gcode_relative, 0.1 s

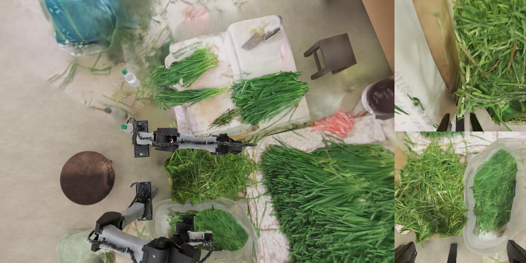R 278 -225 580, 45 -1 -89, -1 -100 0, 93. L 417 107 333, -3 -1 -100, -16 -99 1, 21. Camera 305 109 1439, 2 7 -100, 100 -7 1

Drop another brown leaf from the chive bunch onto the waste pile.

T2 G91 G1 X2.8 Y13.6 Z1.4 A-0.1 B-0.4 C0.0 S22.0
